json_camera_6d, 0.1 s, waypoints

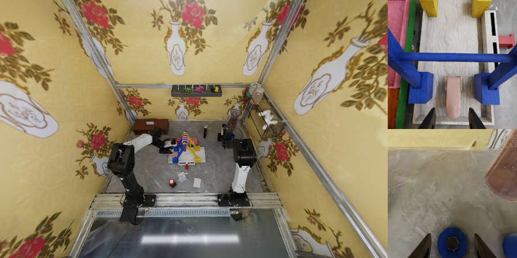R 254 53 1058, 1 -24 97, 100 0 -1, 50. L -182 171 916, 59 51 62, 4 75 -66, 37. Camera 893, -1 -65 -76
{"right": {"position": [0.254, 0.053, 1.058], "rotation": [-0.006, -0.971, -0.239, 1.000, -0.005, -0.007], "gripper": 0.050}, "left": {"position": [-0.182, 0.171, 0.916], "rotation": [0.807, -0.411, -0.424, 0.038, 0.753, -0.657], "gripper": 0.037}}

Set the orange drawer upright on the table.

{"right": {"position": [0.254, 0.044, 1.051], "rotation": [-0.008, -0.969, -0.248, 1.000, -0.006, -0.005], "gripper": 0.050}, "left": {"position": [-0.192, 0.150, 0.922], "rotation": [0.809, -0.401, -0.430, 0.029, 0.758, -0.652], "gripper": 0.077}}
